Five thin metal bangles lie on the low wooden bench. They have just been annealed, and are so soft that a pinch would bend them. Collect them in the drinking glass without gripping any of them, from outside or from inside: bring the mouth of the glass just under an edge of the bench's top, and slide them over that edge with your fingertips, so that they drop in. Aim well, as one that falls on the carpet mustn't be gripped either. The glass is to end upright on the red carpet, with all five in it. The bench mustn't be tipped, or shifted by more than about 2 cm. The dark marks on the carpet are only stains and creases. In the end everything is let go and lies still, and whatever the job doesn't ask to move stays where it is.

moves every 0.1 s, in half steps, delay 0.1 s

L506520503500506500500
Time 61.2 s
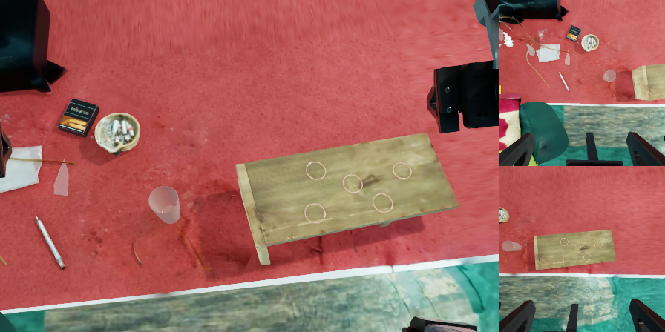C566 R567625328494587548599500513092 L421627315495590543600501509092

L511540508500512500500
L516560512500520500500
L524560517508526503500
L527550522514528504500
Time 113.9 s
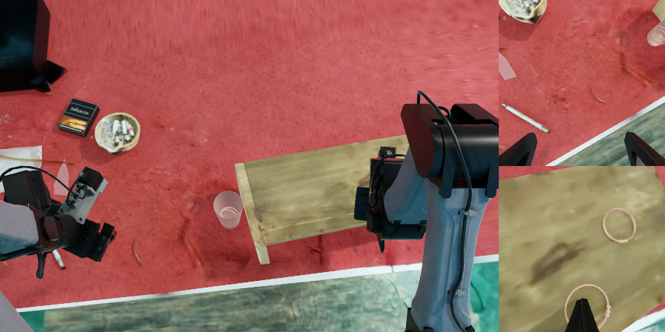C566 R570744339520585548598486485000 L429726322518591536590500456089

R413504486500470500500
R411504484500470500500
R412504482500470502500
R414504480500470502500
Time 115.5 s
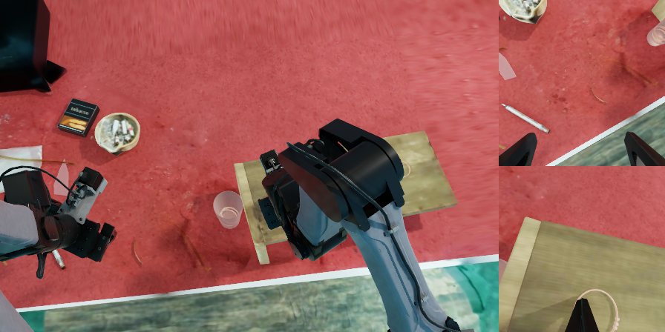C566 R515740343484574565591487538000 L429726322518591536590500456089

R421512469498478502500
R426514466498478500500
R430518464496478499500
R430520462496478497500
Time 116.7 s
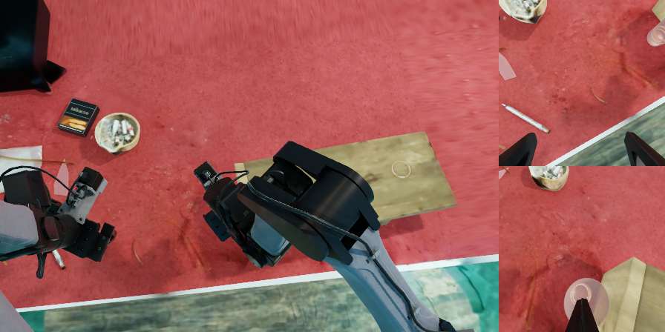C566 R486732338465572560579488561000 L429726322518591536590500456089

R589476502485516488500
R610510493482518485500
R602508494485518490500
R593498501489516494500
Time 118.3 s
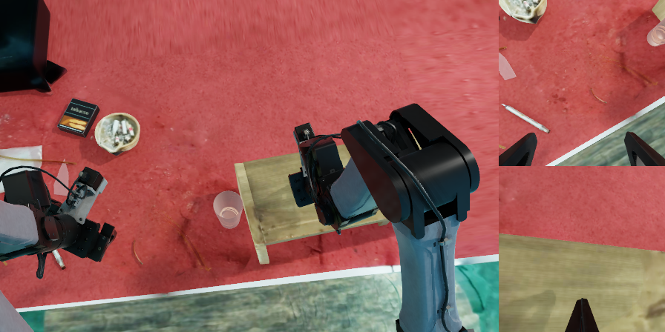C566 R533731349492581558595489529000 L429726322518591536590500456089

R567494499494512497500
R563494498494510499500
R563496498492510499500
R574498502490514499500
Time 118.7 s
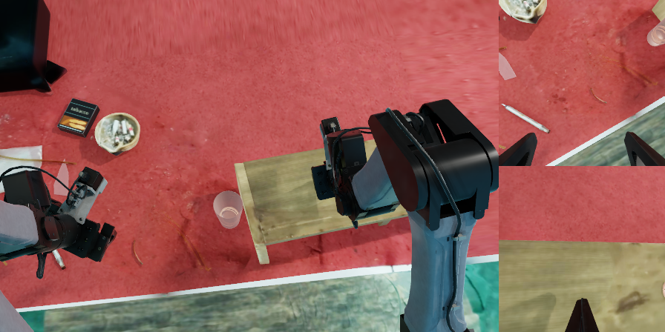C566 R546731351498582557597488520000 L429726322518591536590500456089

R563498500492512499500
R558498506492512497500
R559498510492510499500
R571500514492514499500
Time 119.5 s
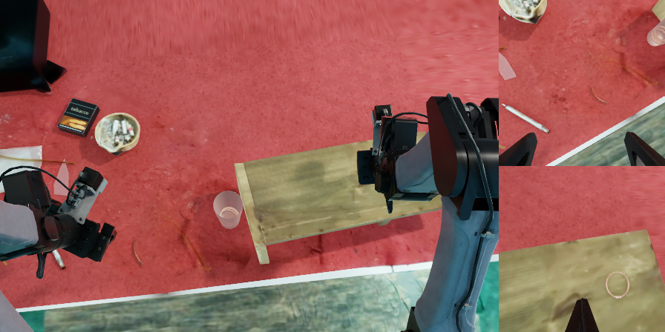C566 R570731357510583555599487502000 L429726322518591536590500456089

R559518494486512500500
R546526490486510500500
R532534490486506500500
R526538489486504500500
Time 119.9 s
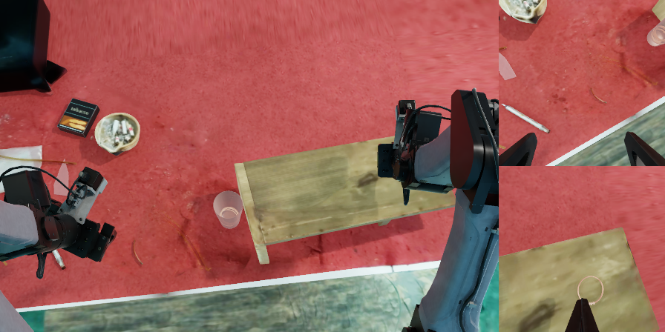C566 R580733359515584552599486494000 L429726322518591536590500456089

R524532489488504500500
R521524491490504501500
R509522491492502501500
R499524490492500501500
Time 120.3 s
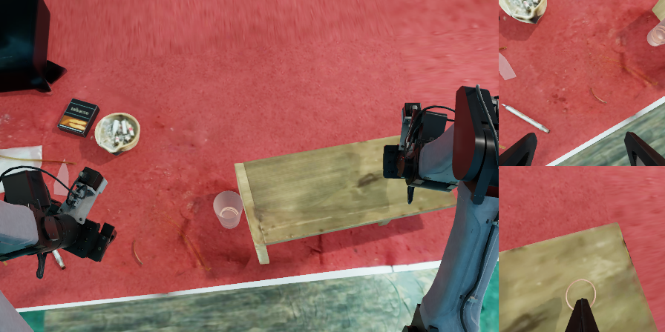C566 R585737359517585549599485492000 L429726322518591536590500456089

R496526487494500503500
R495526489
R497522495
R498516502
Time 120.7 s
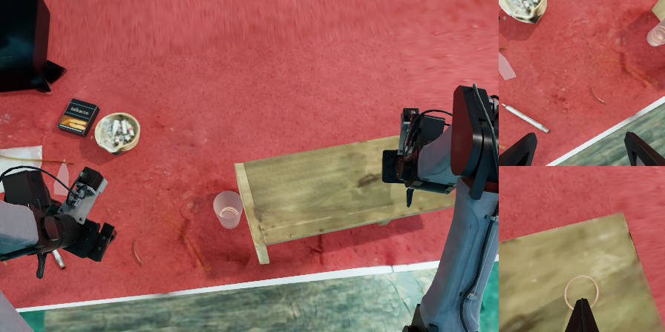C566 R585740357516587547599486493000 L429726322518591536590500456089

R499506508
R499500510
R499496510
R499498508
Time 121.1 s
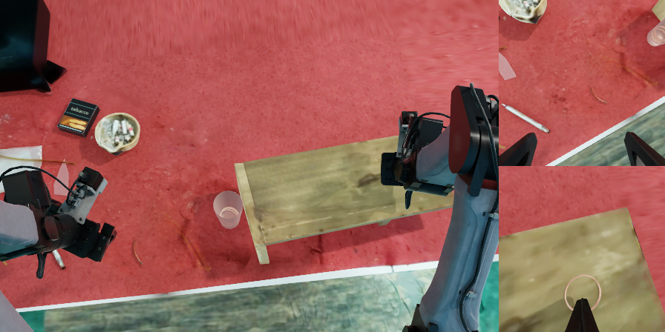C566 R584742357516587546599486493000 L429726322518591536590500456089

R499498504
R497498504
R499498504
R497498504
R497498504
R497498504
R497498504
R497498504
R497498504
R499498504
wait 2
R499508504
R499514504
R500522502
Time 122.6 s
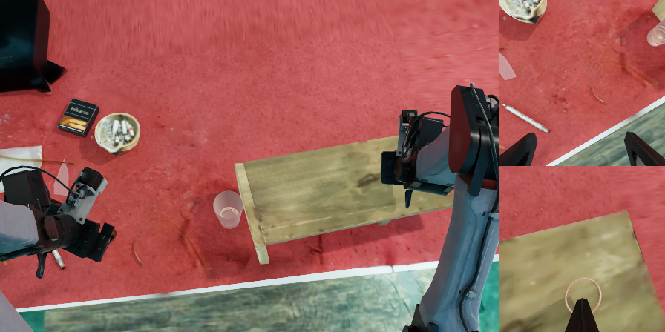C566 R584743358516587547599486493000 L429726322518591536590500456089

R498526498
R497524494
R497520492
R493514491
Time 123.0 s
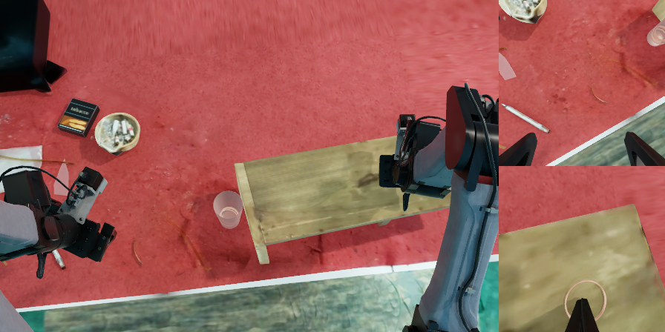C566 R584746357516587546599486493000 L429726322518591536590500456089

R489512488500498500500
R470510482498494500500
R453508473498490500500
R428506466500484502500
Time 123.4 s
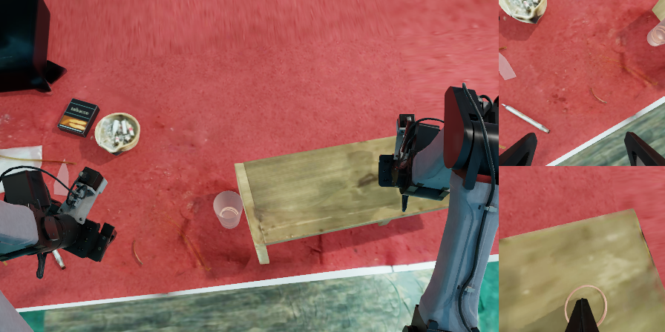C566 R584747358516586549599486493000 L429726322518591536590500456089

R413506460500482502500
R405504455499482504500
R402504452497482506500
R402504450497482508500
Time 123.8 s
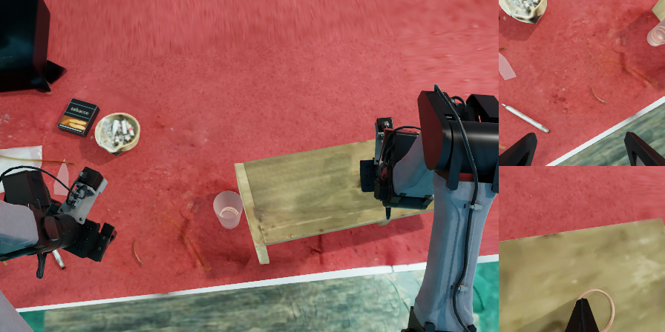C566 R572746358512582555599484502000 L429726322518591536590500456089

R402504448495482507500
R403504444495482507500
R405504445495482507500
R407504443493482507500
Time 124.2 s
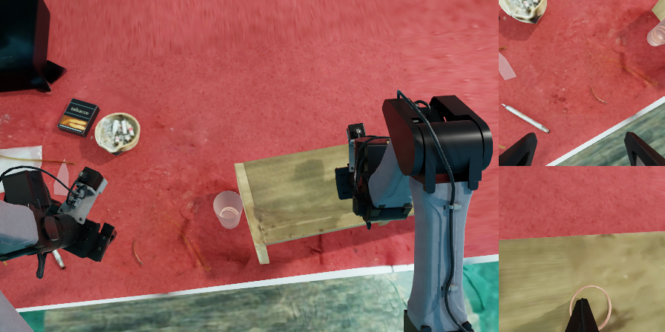C566 R560744356506580560598485510000 L429726322518591536590500456089

R409504443493482505500
R411504443493482505500
R413504444493482505500
R417506444494484503500
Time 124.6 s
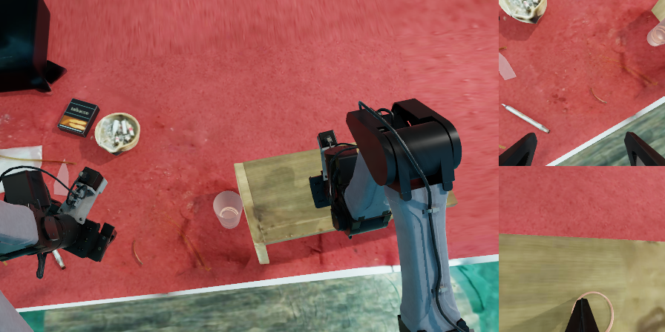C566 R543743352497577563597486522000 L429726322518591536590500456089

R418506447494484503500
R420506447496484501500
R424506447496484501500
R426506450496486501500
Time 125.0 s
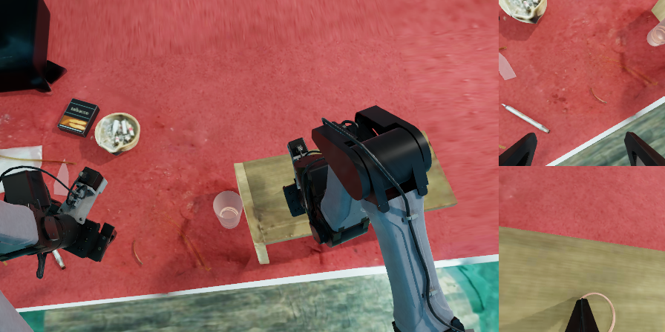C566 R528741349488575565594487532000 L429726322518591536590500456089

R430506452496486499500
R432506454498486500500
R433508459498486500500
R434510465498486500500
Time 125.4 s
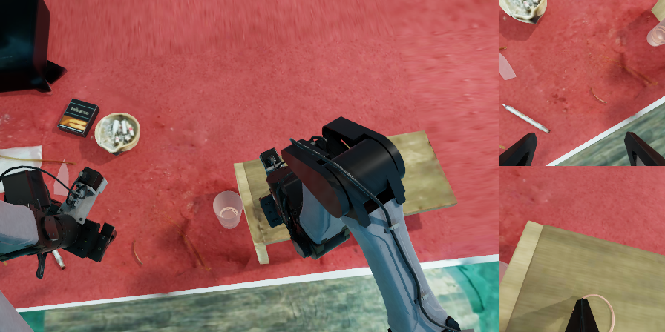C566 R515740344480573565590488542000 L429726322518591536590500456089

R436512467498486500500
R440516470496488497500
R442518468496488497500
R444520466496488497500
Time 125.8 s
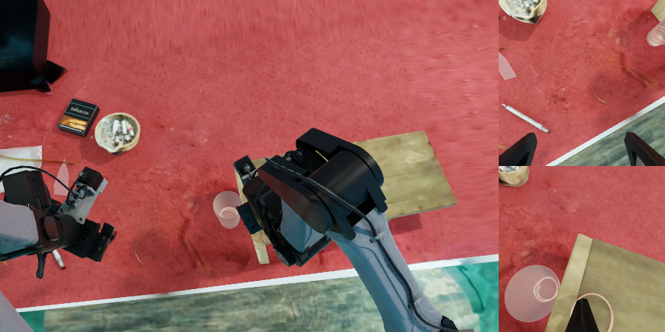C566 R502739342471570565586489550000 L429726322518591536590500456089

R448518467497488495500
R448518469497488495500
R445516472499486496500
R456492480497490494500
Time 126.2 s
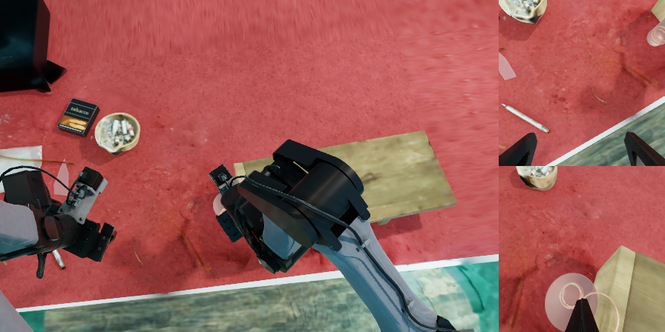C566 R491740338464569563581489558000 L429726322518591536590500456089

R470472484493492491500
R493438493489498488514
R499396506491502489506
R532378502491508491517
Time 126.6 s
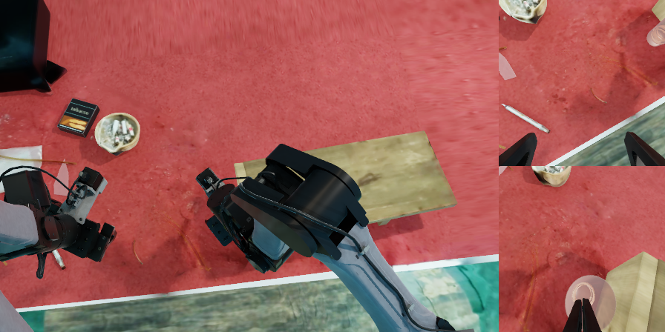C566 R486737337464572559578489562006 L429726322518591536590500456089

R574392488489516488513
R610436466484520484532
R621470458480522481523
R613478457482522483511
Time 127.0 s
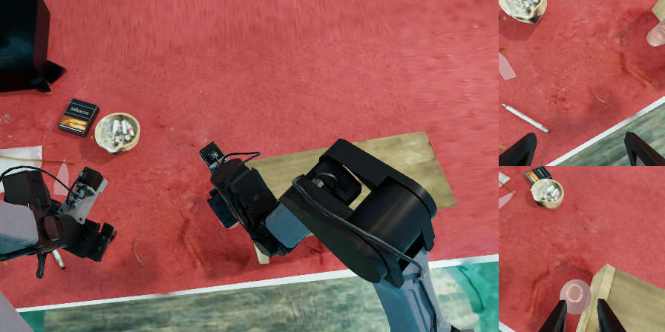C566 R490718339465571561580489559031 L429726322518591536590500456089

R583482467488516486500
R580472473489518488523
R584466473491518489523
R601462467489522488512
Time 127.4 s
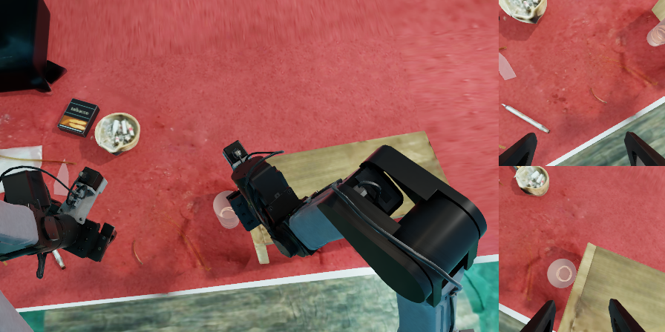C566 R503714335473577558584489553059 L429726322518591536590500456089

R582472473491518489500
R576478472491516489519
R573486468489516488519
R576486464489516488510
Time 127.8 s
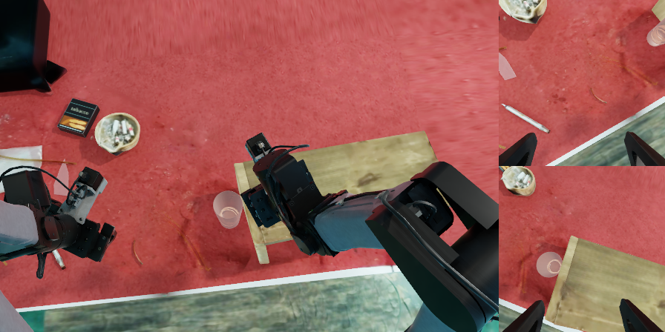C566 R512708334478578559587489548078 L429726322518591536590500456089

R569484471491514491500
R558490472491512491500
R548498470491510491500
R543502469493508491508
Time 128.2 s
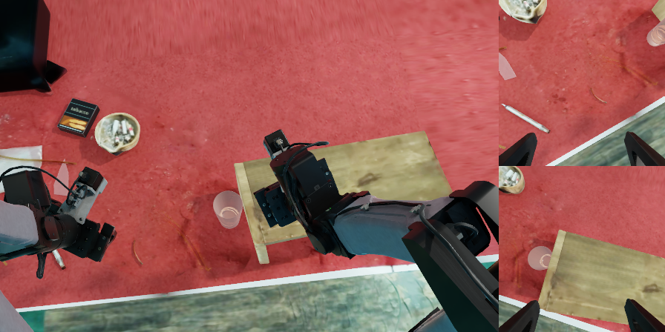C566 R518704333481579559590489543084 L429726322518591536590500456089

R542502471493508491508
R542498473493508491505
R541494477495508491500
R541494477495508491500
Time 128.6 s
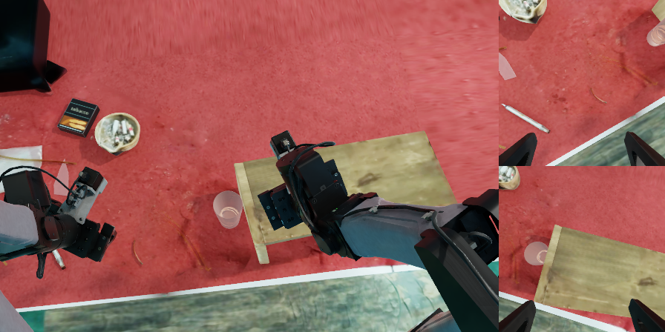C566 R521703331483580558590489542091 L429726322518591536590500456089

R540498475495508491500
R535502477495506491500
R530506476495504491500
R527506477495504493500
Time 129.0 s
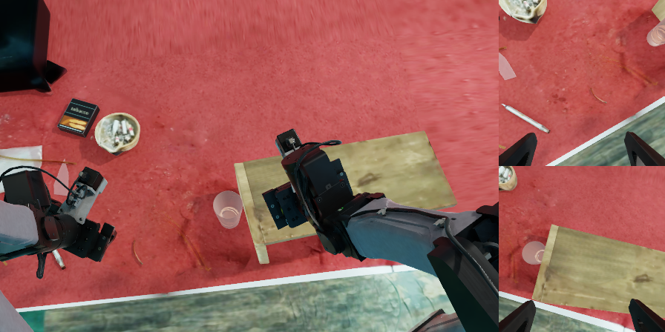C566 R523702331484580558591489540092 L429726322518591536590500456089

R525504479495504493500
R525504479497504494500
R523504479497504494500
R523502481497504494500
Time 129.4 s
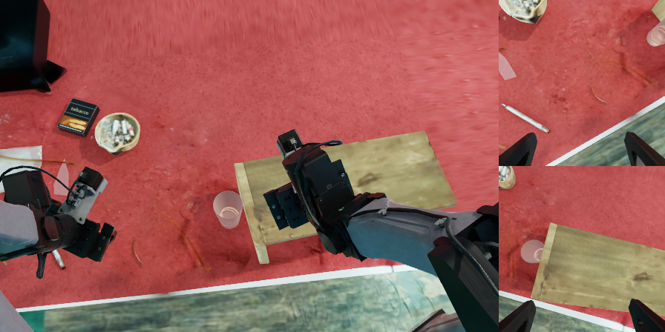C566 R523702331485581557591489540092 L429726322518591536590500456089

R521502481497504494500
R521502481497504494500
R521500483497504494500
R521500483497504494500
R521500483499504494500
R521500483499504494500
R520500485499504494500
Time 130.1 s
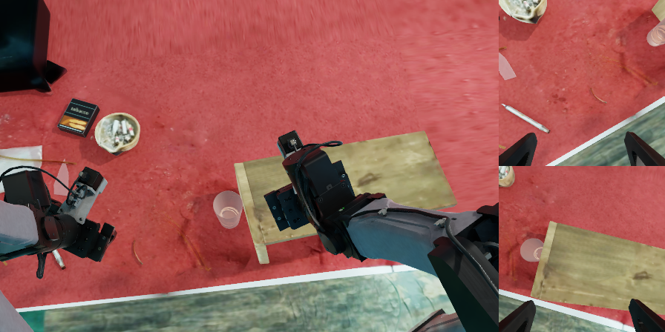C566 R524703330485581557591488540092 L429726322518591536590500456089

R520500485499504494500
R520500485499504494500
R520500485499504494500
R520500485499504494500
R520500485499504494500
R515502490499504496500
R513504494
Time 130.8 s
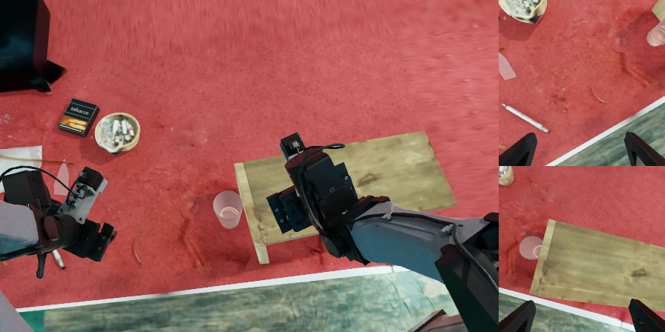C566 R525702329486581557591488540092 L429726322518591536590500456089

R508502497
R508502497
R508502497
R506502497
R506502497
R506500499
R506502499
R506502499
R506500499
R506500499
R506500499
R506500499
R506500499
R506500499
R506500499
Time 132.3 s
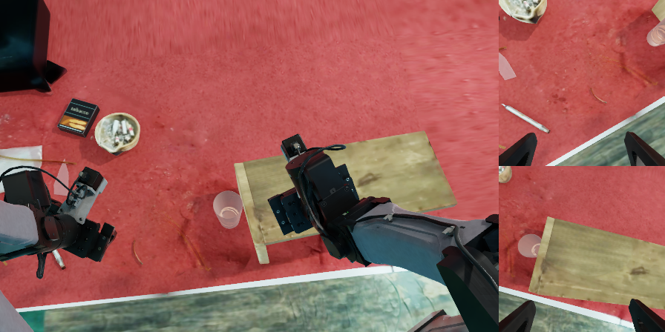C566 R526702328487582556591487540092 L429726322518591536590500456089

R504502499
R504502499
hold
hold
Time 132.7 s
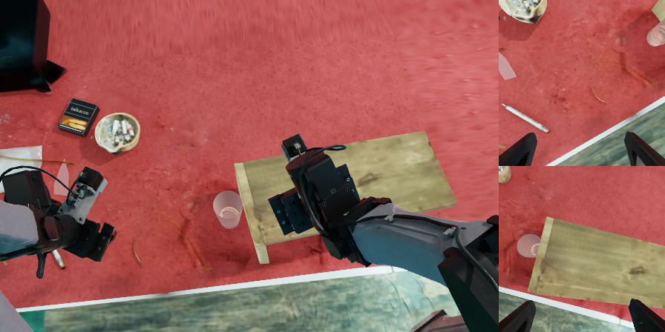C566 R526702328487582556591487539092 L429726322518591536590500456089

hold
hold
hold
hold
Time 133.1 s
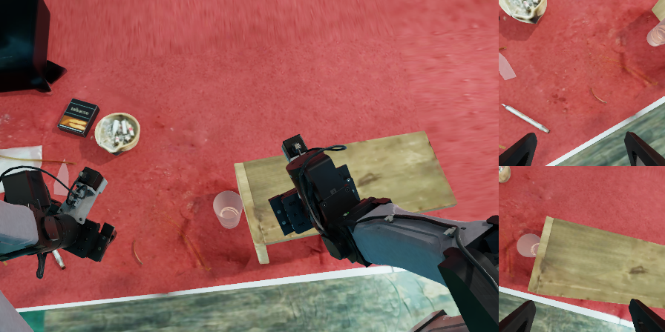C566 R526702328487582556591487539092 L429726322518591536590500456089

done
